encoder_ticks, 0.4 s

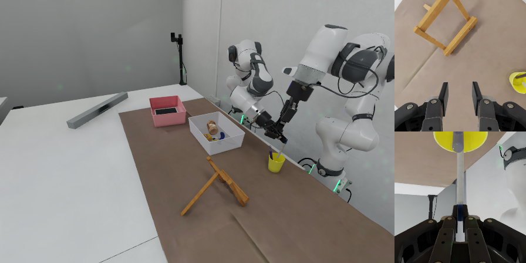R joints 36 21 25 -103 70 139 75, 283 300 192, -34 79 -50, -92 -39 1, 10. L joints 13 -36 -13 -127 -14 110 55, 442 383 354, 31 -7 -95, -71 -68 -19, 34. Camera 1005 826 727, -38 -76 -53, -90 44 0
2453,2292,2328,880,2845,3626,2897,10,2192,1635,1903,601,1890,3299,2670,34

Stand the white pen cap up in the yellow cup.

2457,2336,2328,876,2878,3645,2834,0,2192,1635,1903,601,1890,3299,2670,35
